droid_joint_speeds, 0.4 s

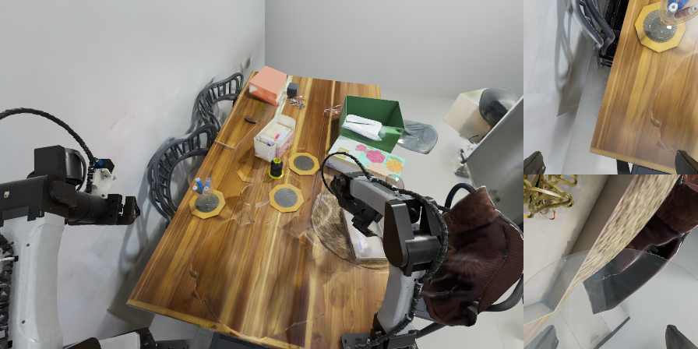R joints 6 115 81 -74 49 -13, 324 -403 98, -13 -77 -63, 51 -59 62, 79. L joints 13 78 98 -85 6 12, 274 353 303, 44 -1 -90, -2 -100 0, 93. Camera -58 12 825, 64 -3 -76, -4 -100 0

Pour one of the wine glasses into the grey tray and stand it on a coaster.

[0.00, 0.00, 0.00, 0.00, 0.00, 0.00, 0.59, 0.00, 0.00, 0.00, 0.00, 0.00, 0.00, 0.00]
